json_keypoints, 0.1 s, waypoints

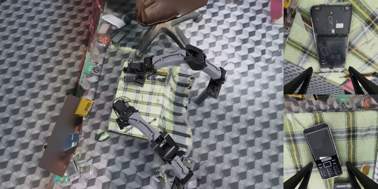R 470 -130 16, 26 2 -97, 15 -99 2, 86. L 406 145 37, 6 -4 -100, -67 -74 -1, 91. Camera 249 327 1296, 12 -27 -95, -92 -40 0
{"right": {"points": [438.4, -131.9, 132.0, 461.9, -77.7, 14.9, 477.6, -182.4, 17.5]}, "left": {"points": [399.4, 149.5, 156.2, 369.1, 103.4, 36.0, 443.5, 186.2, 37.0]}}

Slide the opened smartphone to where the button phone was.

{"right": {"points": [439.0, -133.4, 183.2, 461.8, -78.0, 66.4, 478.1, -183.0, 68.1]}, "left": {"points": [396.7, 150.3, 148.1, 365.2, 105.3, 27.6, 440.2, 188.4, 29.0]}}
